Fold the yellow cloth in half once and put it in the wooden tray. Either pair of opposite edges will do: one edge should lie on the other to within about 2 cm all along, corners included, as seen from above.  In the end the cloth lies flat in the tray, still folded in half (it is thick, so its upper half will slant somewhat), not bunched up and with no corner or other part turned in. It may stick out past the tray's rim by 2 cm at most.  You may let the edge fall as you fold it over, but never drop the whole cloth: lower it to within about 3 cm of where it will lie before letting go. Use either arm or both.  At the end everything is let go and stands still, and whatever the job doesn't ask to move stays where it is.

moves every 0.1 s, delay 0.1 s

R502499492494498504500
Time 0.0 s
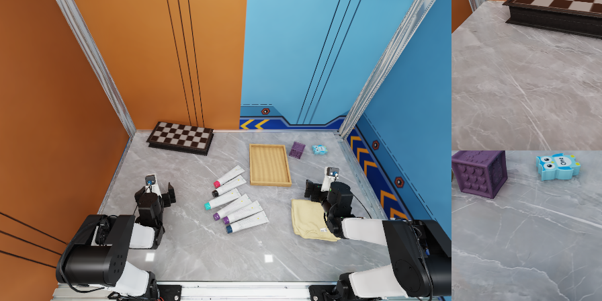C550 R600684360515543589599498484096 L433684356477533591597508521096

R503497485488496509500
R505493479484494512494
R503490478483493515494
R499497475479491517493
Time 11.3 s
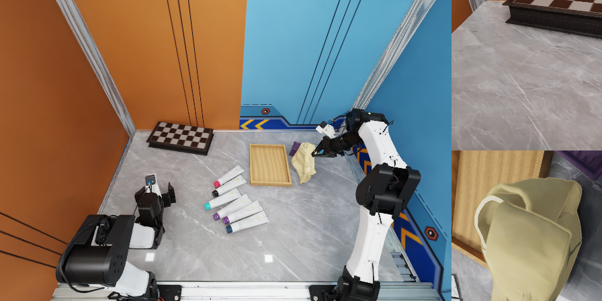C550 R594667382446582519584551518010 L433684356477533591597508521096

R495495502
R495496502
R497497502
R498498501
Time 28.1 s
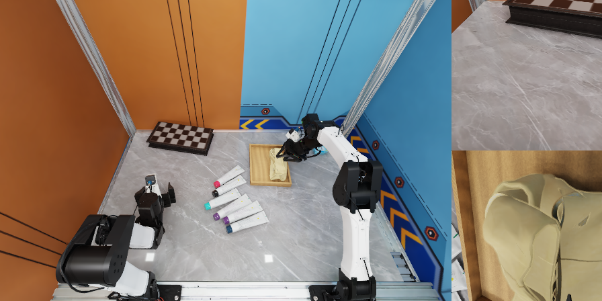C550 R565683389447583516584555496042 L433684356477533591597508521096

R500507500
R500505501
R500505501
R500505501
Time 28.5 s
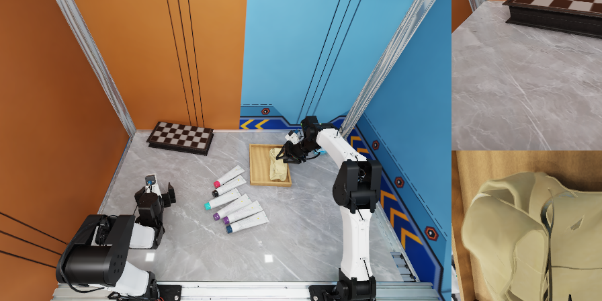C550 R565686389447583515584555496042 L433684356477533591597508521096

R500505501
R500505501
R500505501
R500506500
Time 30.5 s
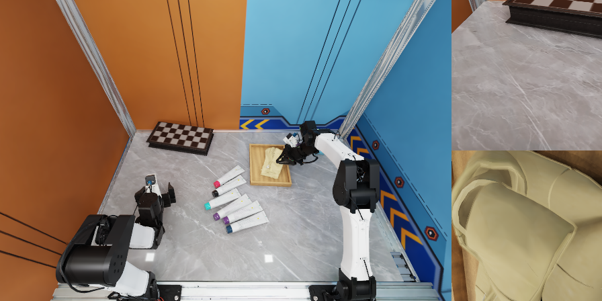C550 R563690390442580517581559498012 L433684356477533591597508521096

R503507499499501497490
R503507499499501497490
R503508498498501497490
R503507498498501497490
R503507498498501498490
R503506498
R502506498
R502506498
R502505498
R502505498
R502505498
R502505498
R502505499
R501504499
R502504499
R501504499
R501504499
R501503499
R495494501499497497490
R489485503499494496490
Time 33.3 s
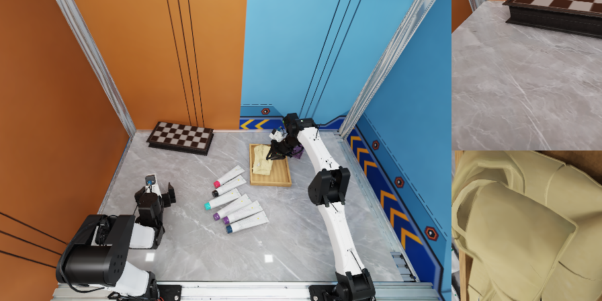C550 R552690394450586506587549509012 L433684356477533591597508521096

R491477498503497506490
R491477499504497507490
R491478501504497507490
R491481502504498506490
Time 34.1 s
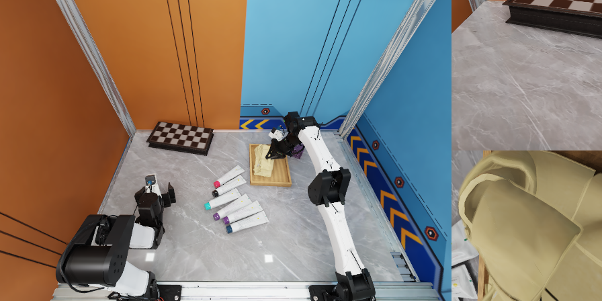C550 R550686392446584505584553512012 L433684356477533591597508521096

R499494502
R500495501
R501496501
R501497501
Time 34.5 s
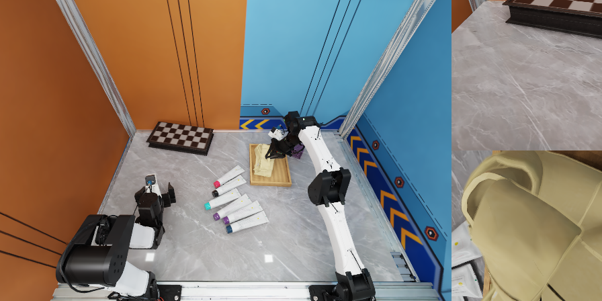C550 R550685393445583506583554512012 L433684356477533591597508521096

R501497501
R501498500
hold
hold
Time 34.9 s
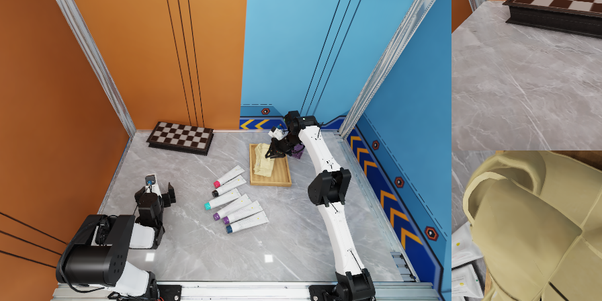C550 R550684393445583506583554513012 L433684356477533591597508521096

hold
R506504499499503502490
R511508498499505505490
R510508497499505505490
R511502503503506507490
R509494518509506507490
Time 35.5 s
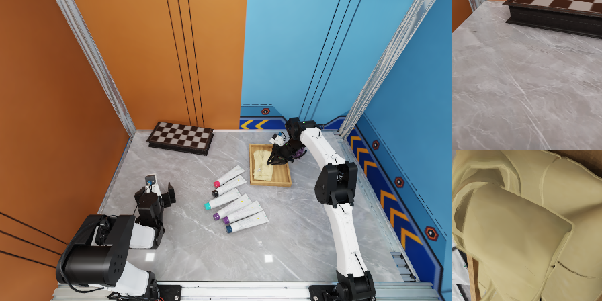C550 R552689388443582500582557507011 L433684356477533591597508521096

R507503512505505507490
R506506506502505505490
R504505503501504505490
R503502503502504504490
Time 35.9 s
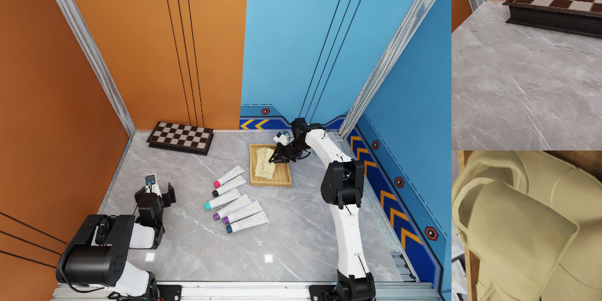C550 R555690390439579507579561507011 L433684356477533591597508521096

R504504502501504503490
R505506502500504503490
R505504502500504502490
R504503502500503502490
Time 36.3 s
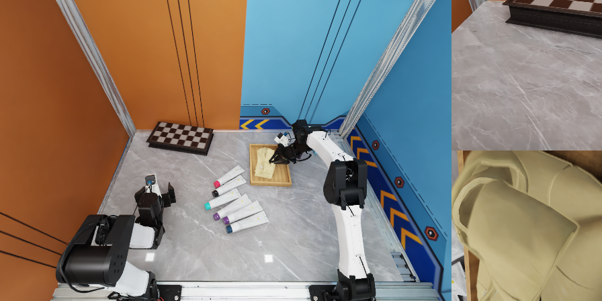C550 R555691390436577508577563506011 L433684356477533591597508521096

R504502501500503501490
R504502501
R504502501
R504502501
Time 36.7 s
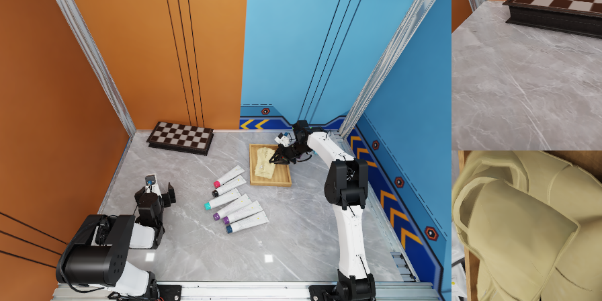C550 R555691390436576509577564506011 L433684356477533591597508521096

R503502501
R503502500
R502502500
R501502499
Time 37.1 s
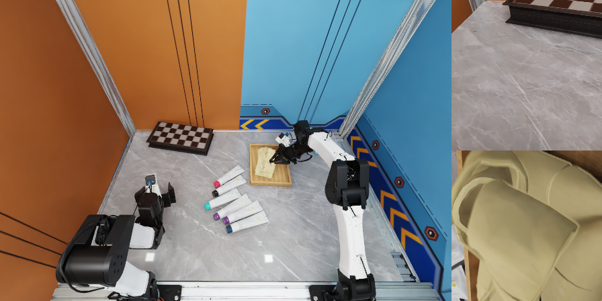C550 R556691391436576510576564504011 L433684356477533591597508521096

R501502499
hold
R501501499499500499514
R501500499499500499510
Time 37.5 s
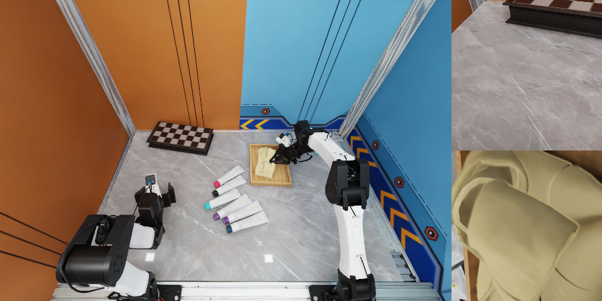C550 R556691391436576511576564504012 L433684356477533591597508521096

R501498499499500499519
R501497500500500499510
R501496500500500499506
R503496501
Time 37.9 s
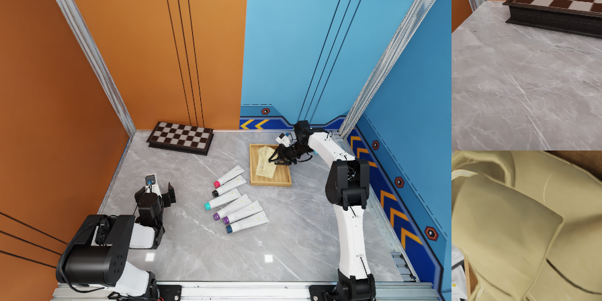C550 R556691391435576510576565504031 L433684356477533591597508521096

R510493499
R518490498
R522482497
R523475497
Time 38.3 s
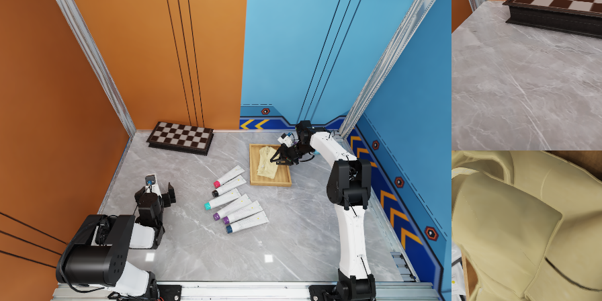C550 R560690390436576510577564501031 L433684356477533591597508521096

R517467496504499495500
R511461495506500492500
R505461492507502487500
R503464492508504483500
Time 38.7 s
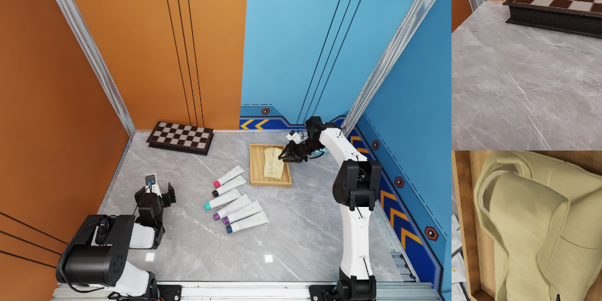C550 R567681389441579515580559501031 L433684356477533591597508521096

R500473490508506480506
R497481491507507478506
R497484494508509477506
R500483497509510476500
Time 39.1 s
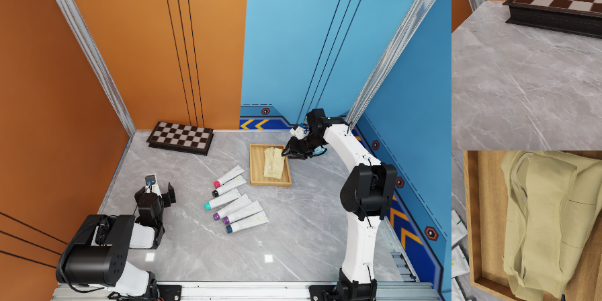C550 R567672384459588522591542500037 L433684356477533591597508521096

R503481498510511476500
R504478499511511475500
R505477499511511475505
R505478498510512475505
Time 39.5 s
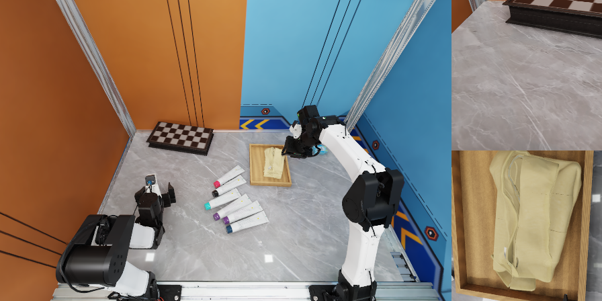C550 R567666382479593531597524495039 L433684356477533591597508521096

R505485499507509482500
R506492500505507488500
R506495503503504493500
R503496503503503496500
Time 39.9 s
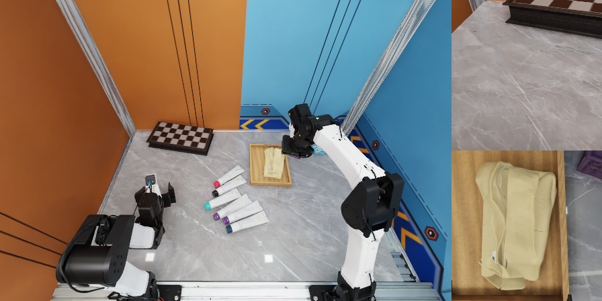C550 R567663381497593538599508489043 L433684356477533591597508521096

R501496502502501497500
R500496502
R498496502
R497497502
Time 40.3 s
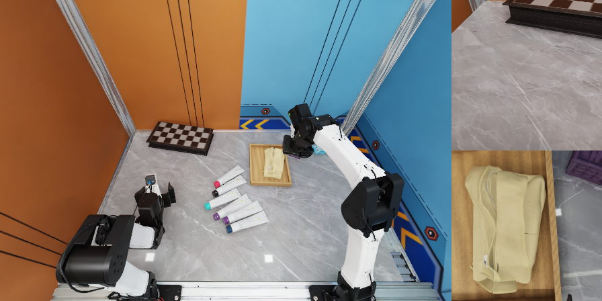C550 R569662381500592538599505487043 L433684356477533591597508521096

R496497501
R497497502
R498497502
R499497502
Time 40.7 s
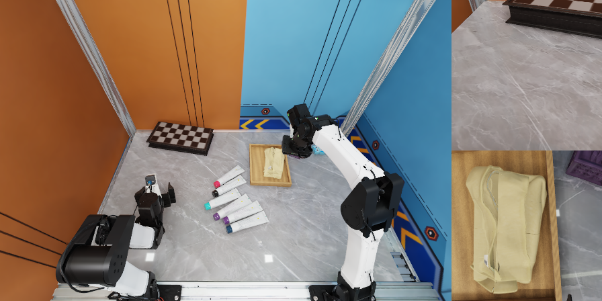C550 R568662381500592539599505488043 L433684356477533591597508521096

hold
hold
hold
hold
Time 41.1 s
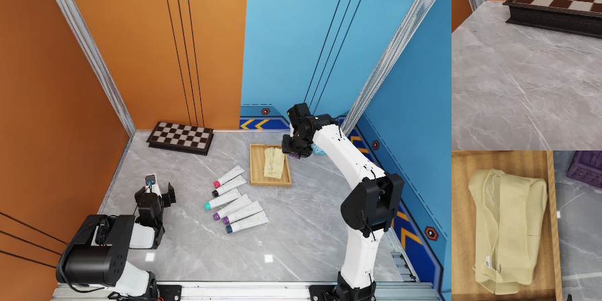C550 R568662382500592539599505488043 L433684356477533591597508521096

hold
hold
hold
hold
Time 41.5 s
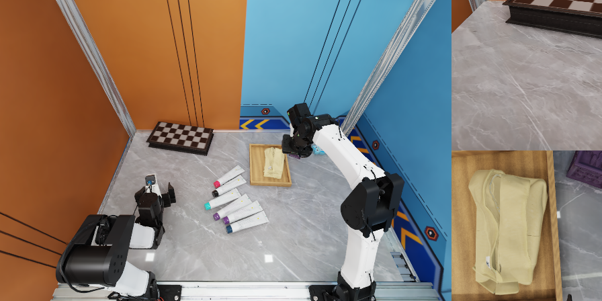C550 R568662382500592539599505488043 L433684356477533591597508521096

hold
hold
hold
hold
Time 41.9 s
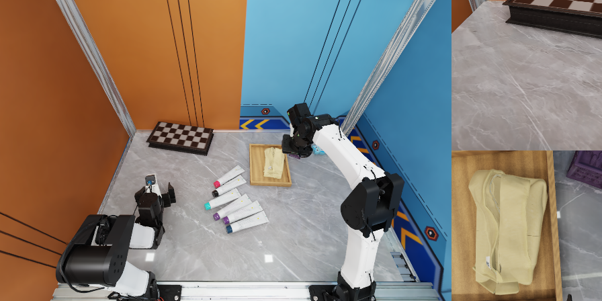C550 R568661382500592539599505488043 L433684356477533591597508521096

hold
hold
hold
hold
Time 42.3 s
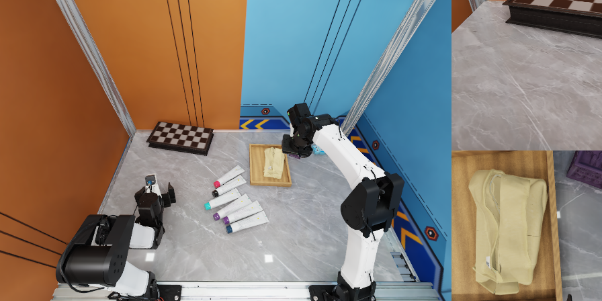C550 R568662382500592539599505488043 L433684356477533591597508521096

done
